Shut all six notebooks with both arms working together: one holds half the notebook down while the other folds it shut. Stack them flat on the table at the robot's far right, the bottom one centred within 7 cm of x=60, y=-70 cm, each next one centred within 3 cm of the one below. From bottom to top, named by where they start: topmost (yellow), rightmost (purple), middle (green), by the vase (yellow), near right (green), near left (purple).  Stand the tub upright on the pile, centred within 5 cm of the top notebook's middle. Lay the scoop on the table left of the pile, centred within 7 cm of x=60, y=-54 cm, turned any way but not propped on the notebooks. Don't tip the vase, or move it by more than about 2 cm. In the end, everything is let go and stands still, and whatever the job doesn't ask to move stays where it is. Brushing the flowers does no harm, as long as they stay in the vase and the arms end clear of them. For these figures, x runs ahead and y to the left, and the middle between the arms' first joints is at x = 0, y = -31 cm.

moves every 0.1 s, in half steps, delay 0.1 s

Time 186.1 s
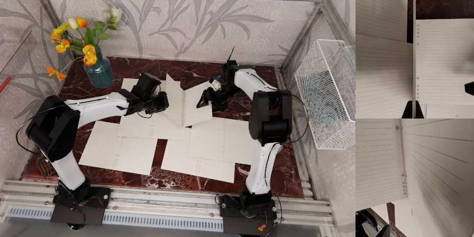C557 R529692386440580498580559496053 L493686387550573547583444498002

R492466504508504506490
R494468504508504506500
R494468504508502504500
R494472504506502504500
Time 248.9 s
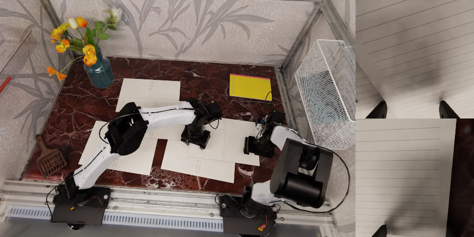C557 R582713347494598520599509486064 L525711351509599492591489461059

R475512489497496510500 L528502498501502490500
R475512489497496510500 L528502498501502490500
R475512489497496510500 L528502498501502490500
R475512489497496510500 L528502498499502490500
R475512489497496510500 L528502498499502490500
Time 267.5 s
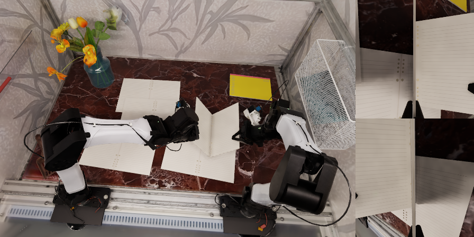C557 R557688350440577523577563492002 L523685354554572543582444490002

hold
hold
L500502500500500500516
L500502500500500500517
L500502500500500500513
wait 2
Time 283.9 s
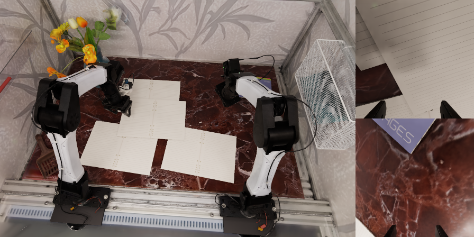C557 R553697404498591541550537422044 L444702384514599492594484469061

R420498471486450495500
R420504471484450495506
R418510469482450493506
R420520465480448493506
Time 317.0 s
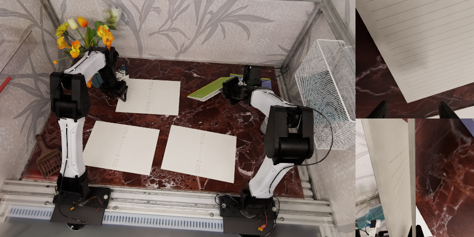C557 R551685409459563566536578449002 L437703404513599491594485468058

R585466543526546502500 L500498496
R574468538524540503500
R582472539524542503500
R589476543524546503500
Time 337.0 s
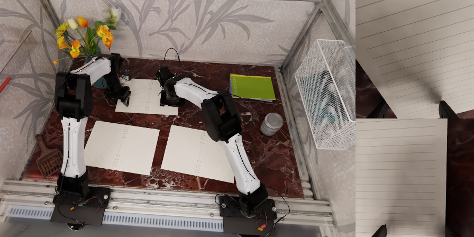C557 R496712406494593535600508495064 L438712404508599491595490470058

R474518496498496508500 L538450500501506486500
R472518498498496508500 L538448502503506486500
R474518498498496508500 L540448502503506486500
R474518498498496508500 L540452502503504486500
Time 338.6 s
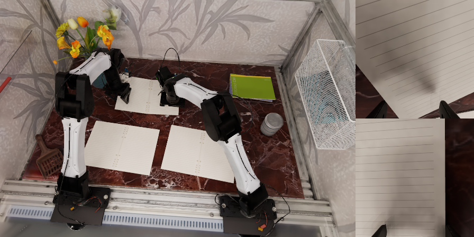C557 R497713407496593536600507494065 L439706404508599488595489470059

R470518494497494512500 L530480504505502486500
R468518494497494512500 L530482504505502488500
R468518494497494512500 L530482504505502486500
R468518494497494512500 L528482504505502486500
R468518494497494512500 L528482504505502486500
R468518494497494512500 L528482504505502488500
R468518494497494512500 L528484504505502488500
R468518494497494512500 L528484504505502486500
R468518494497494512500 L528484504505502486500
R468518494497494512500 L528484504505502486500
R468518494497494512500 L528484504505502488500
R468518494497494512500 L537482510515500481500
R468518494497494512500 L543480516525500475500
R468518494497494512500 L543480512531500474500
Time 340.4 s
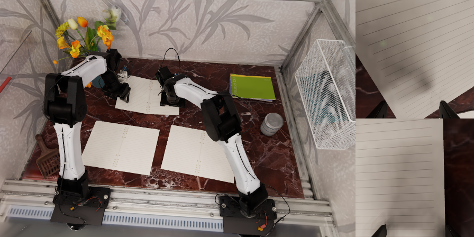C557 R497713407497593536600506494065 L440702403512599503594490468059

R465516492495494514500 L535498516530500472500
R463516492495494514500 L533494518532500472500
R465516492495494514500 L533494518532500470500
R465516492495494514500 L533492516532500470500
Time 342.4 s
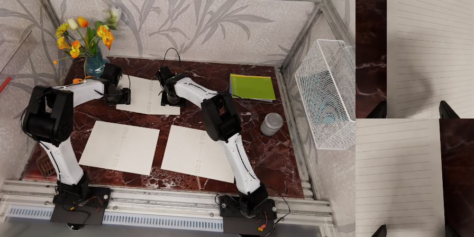C557 R498713407498593536600505493065 L442702404509589544600490501059

R459516488495492514500 L545460507503498484500
R459516488495492516500 L550450505503500480500
R459516488495492516500 L554444503505500478500
R461516488495492516500 L558444503505500476500
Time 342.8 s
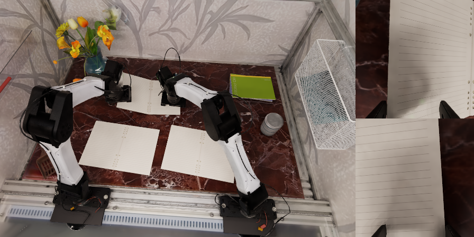C557 R498713407498593536600505493065 L444698404508590544599489504059

R463514488495492516500 L558448503503500476500
R463514488495492516500 L557454511506502468500
R461514488495492516500 L551460519510504459500
R475512485495492512500 L504472528510496467494
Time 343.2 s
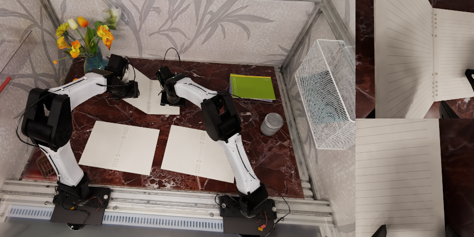C557 R497713408496593537600507494065 L456690402524587542597475497059

R491508484492494508500 L466474538513490475494
R505506482492494506500 L448482539511488479493
R513502481492494506500 L444488535511490481500
R523496483490494509500 L440494532509488483487
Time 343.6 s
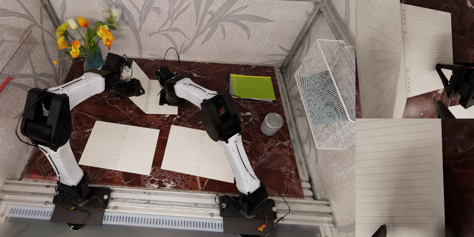C557 R495712408493592538599510495065 L461687402543581539590456493051

R533492482491496511500 L438500532511486483489
R539488482491496511500 L438504532511484487494
R537488482490498507500 L440504530512484493500
R541486482491498513500 L444500531512484501500
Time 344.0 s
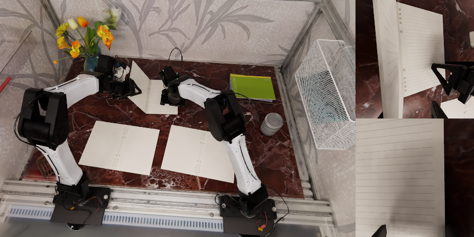C557 R495711408485591538598518497065 L459688402554575538583444493040

R545486483491500517500 L448498531510482505500
R549484483493500520500 L446500531511482509500
R547484483494502526500 L444502531511480511500
R545482483494502532500 L442504531511480511500
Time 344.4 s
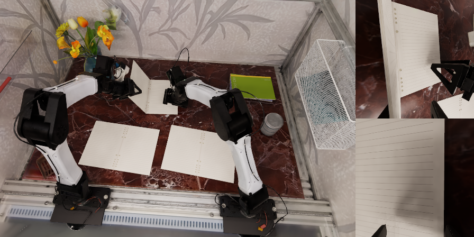C557 R496710407471588537595532499065 L459687403557573538580441492040

R541482486494502536500 L448504527509482512500
R533482488494502538500 L461504520507484512500
R531484488493504524500 L475500516505490512500
R529488488493506510500 L486500509504494508500
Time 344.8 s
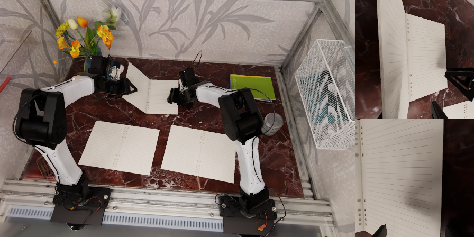C557 R498708407452579537585552501064 L454688405553573543582443495040

R527492488494506500500 L490502505502496506500
R531494488494506494500 L494500502
R531494490494506492500
R533496490494506492500
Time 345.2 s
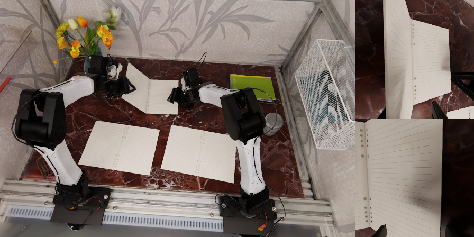C557 R498708407448577536583556500064 L452687407550574546584446496040

R527494488496506492500 L502502498
R525494490496504492500
R518494497498504494500
R510492503
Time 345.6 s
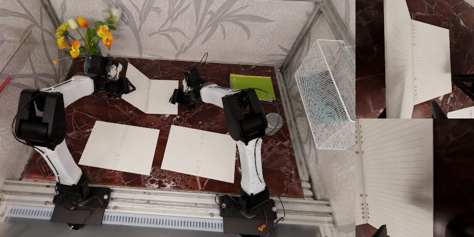C557 R500708405449579534584555497064 L452687407550574546584446496040

R504492506
R502492508
R500492508
R501490510
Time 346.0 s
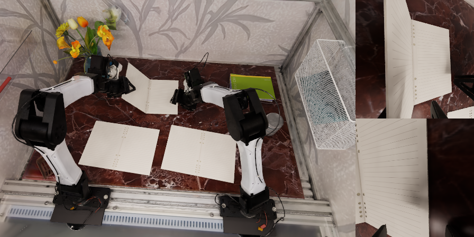C557 R501708404451580534584554496064 L452687407550574546584446496040

R500492508
R498492508
R498492508
R498492506
R498492506
R498492506
R493494510 L490498501498496498490
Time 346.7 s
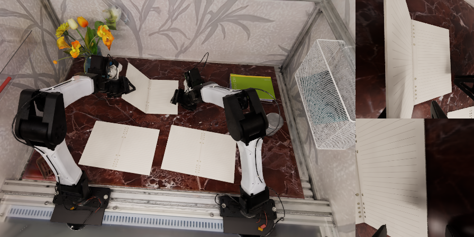C557 R502708404451581534585553495064 L452687407550574546584446496040

R489494513504496502500 L480496505498490496490
R483494515504494502500 L480494505498492496476
R475494517504492504500 L486494505500494496481
R471498516504490504500 L494494502500498498478
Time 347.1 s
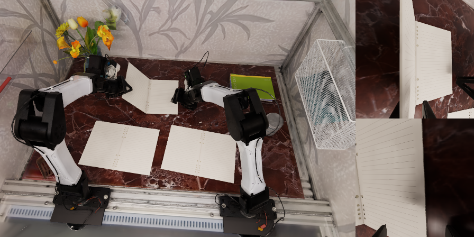C557 R502707405453581535585552495064 L450688407549574547584445499017

R469510512500488502500 L500494502502498498487
R474518506498490502500 L498484508496500498500
R478520501498490502500 L499474514488498499500
R482518497500490502500 L499466520484500499500
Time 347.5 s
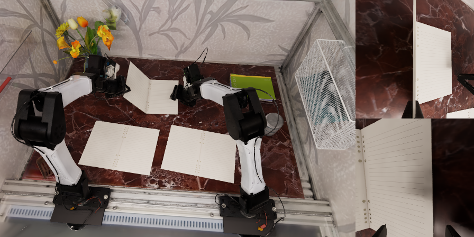C557 R501706408452581535585552496064 L450687407549574546583445500002

R480516499500490504500 L500470526480500499499
R480514499500492504500 L497492514482500499498
R480516499500492504500 L498510502484500499498
R472512500500492504500 L498518494488500499498
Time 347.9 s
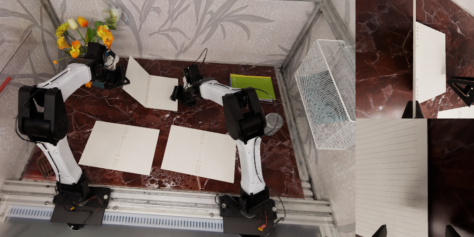C557 R501707408453581534586552496064 L450680411549577542584445503002

R464506502502494504500 L500514500492500498498
R458496502504494504500 L500510506
R460498498 L500508508
R466494500 L500504508
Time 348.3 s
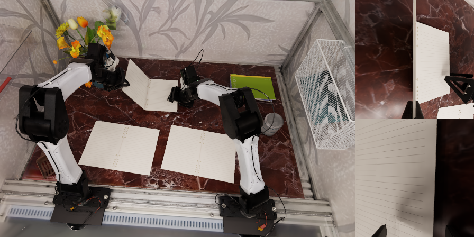C557 R497708407451581533585552499064 L450682410548578539584446506002

R470490502 L500498508
R474474504 L502500502506500498498
R478458503 L502506498510500499498
R474442500498504504500 L504514492516500499498
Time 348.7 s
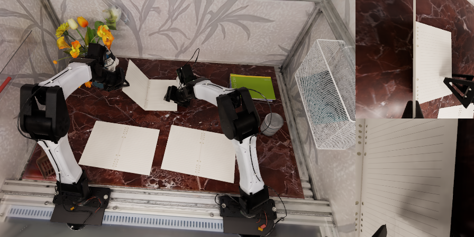C557 R494706408451580533585552501064 L449683410549579538583445506002

R470432496498502506500 L505516486520500499498
R469446490498500508500 L503510486514500499499
R465444488499500510500 L503506488512500499498
R463440488501500512500 L503504490510500499498
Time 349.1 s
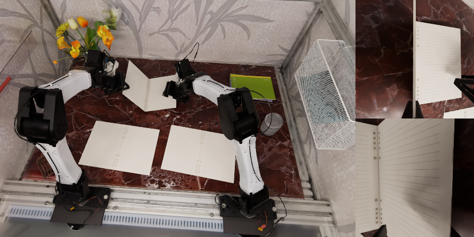C557 R493701409451581533585552499064 L449686409549575544583444503002

R459432488501498512500 L503504486510500499498
R461432490503498514500 L503502486508500500498
R467440490503498512500 L503500488506500500498
R471446490503498514492 L505498490
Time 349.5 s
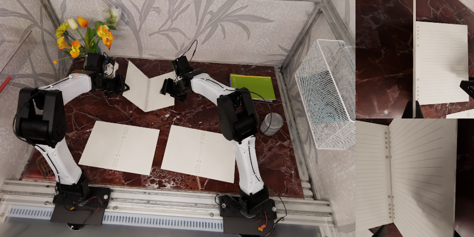C557 R489697409450580533584554498064 L449687409549574546583444501002

R473446492503500514492 L505496490
R474442494503500516495 L505496490
R472436496503500516500 L503496490
R470432496505498518500 L503496490
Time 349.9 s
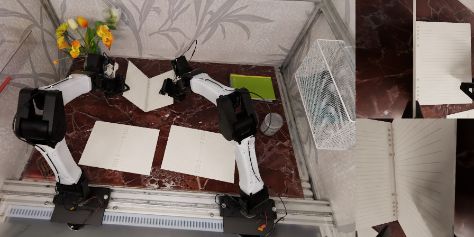C557 R488697408448579532583556497057 L449687409549573547583444501002

R472436498507498516500 L501494490
R478446497507500512482 L502494494
R482448499507500512482 L502494498
R484448499507500510490 L502494502
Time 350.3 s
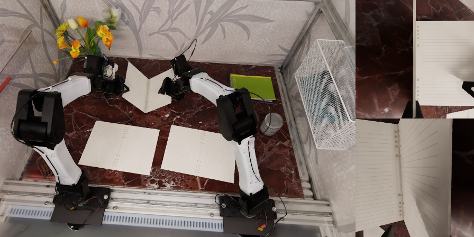C557 R486695408446578531582558497044 L449687407549573547583444501002

R484448499507500510500 L502494502
R484448501507500510500 L502494502
R486452501507500510500 L502496502
R490462501506500508500
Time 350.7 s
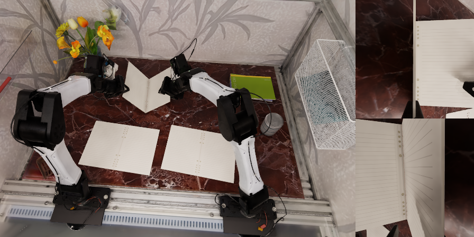C557 R485692408444577531580559498039 L449687407549573547583444501002

R496478502504500504500
R500496504 L496500502
R502508502 L496500502
R502510502 L496500502
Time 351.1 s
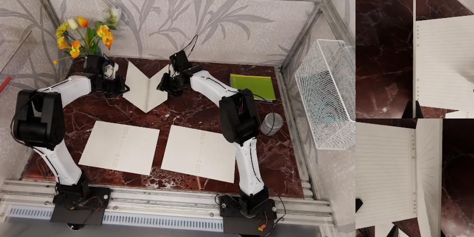C557 R484687408442574533578562499039 L449687407550573547583444500002

R502510502 L496500502
R502510502
R502510502
R502510502
R502508502
R502508502
R502508502
R502510500
R502510500500500498462
R502510500500500498462
R502510500500500498484
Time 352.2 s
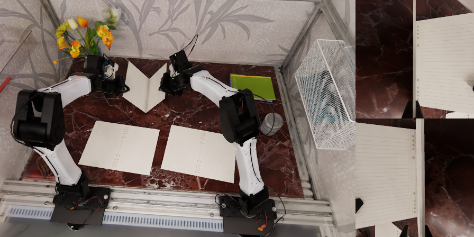C557 R484687408442574534579562500009 L449687407549573547583444501002

R500508500
R500506500
R500506500
R500506498
R500506498
R500506500 L502500500500500500517
R500506498 L502500500500500500517
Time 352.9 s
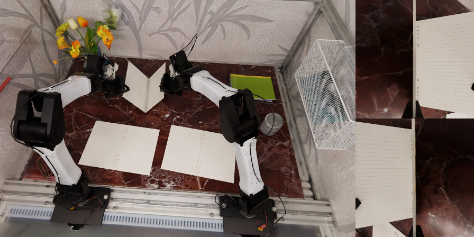C557 R484688408442574534579561500002 L449687407549573548583444500003

R500504498 L502500500500500500513
hold
hold
hold
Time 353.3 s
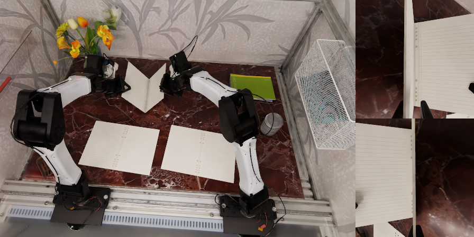C557 R484688408442574534579562499002 L449686408549573548583444500017

L524484497498500498512
L548468495498500498512
L546468497498500498506
L556464499498498498500
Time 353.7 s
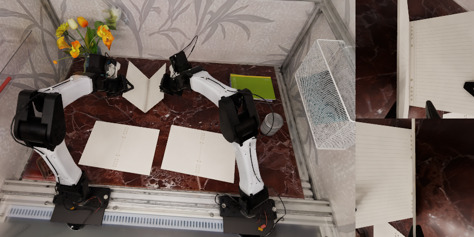C557 R484688408442574534579562499002 L453684407550572548582443498029

L556468499496496496500
L540480500496494498500
L552484499496494498506
L552490499496492498506
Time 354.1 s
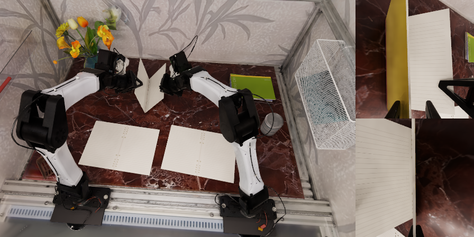C557 R484688408442574534579562499002 L463679407553570547581441497030

L544492503496492498500
L544498505498494498500
L537504510498492500500
L535510510498492500500
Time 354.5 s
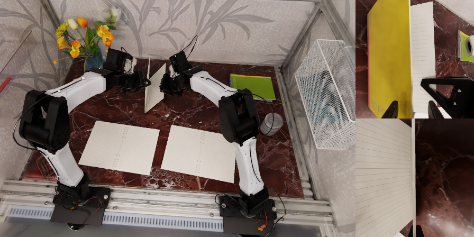C557 R484689408442574534579561500002 L471676406555569547579439497034

L533514512498494500500
L527518512496494500500
L515522515496494502500
L513524513496494504500
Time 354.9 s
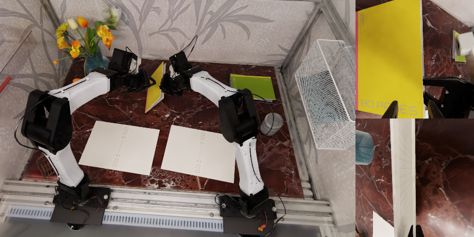C557 R484689408442574534579561500002 L477675405556568547578438497034

L513522513498494504500
L517522513498494504500
L519522513498494504500
L517522513498494504500
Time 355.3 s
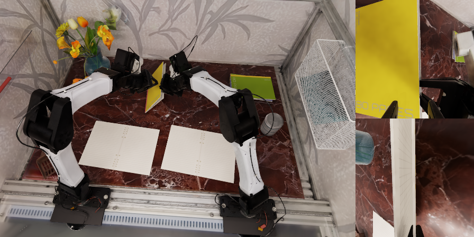C557 R484689408442574534579561500002 L479675405556568547578438498034

L511522513496494504500
L505522514496496504500
L501522514498496504500
L499524512496496504500
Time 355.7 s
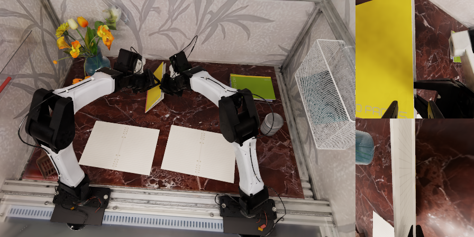C557 R484689408442574534579561500002 L481675406556568547578437498034

L499526510496496504500
L499524510496496504500
L498522508496496504500
L498510506
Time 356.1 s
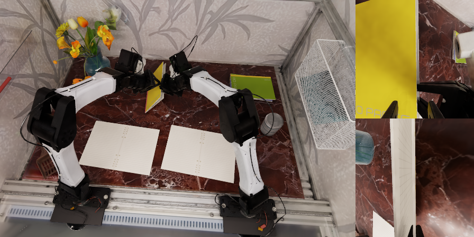C557 R484689408442574534579561500002 L481677406555569547578438499034

hold
hold
hold
hold
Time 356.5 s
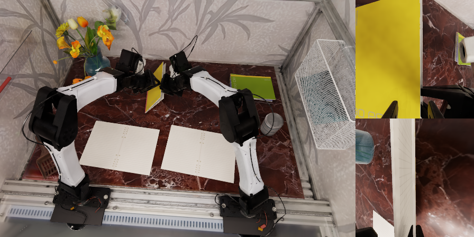C557 R484688408442575533579561500002 L481678407554570547579439500034

hold
R500500502500500500507 L474488500
L446476501
L426464500
R500498502 L419458479498508506505
R500494502 L427452450497518510505
R506464502500504502500 L471470424493528514506
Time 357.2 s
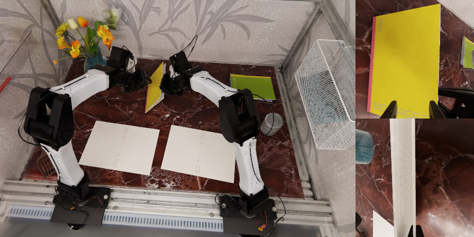C557 R484688408442575533579561500002 L470677408551572547581441504037

R512436503500506502500 L507494409489532519500
R514416507502508502500 L525516410485532519500
R533416518506518506500 L533528406483530521500
R552420529512528507500 L531532406483528523500
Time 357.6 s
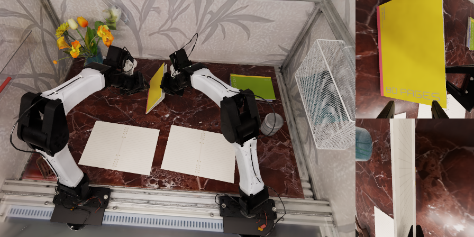C557 R485685405444577530580560496002 L471676398550578537585447496042

R566430536517534509500 L523530413485524523500
R575450544518540507500 L521534411485524525508
R573464550520542507500 L519536409485524525508
R565470552522540507500 L517538411485522525500
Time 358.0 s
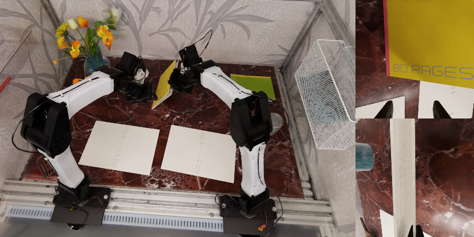C557 R496679405448577537578561484002 L478680387546585525589455488047

R567468556525542509500 L515542409484522527500
R570460560529544508500 L515544409482522527500
R568454560529542508500 L511546411482520527500
R570452562531544508500 L513552411480520529507
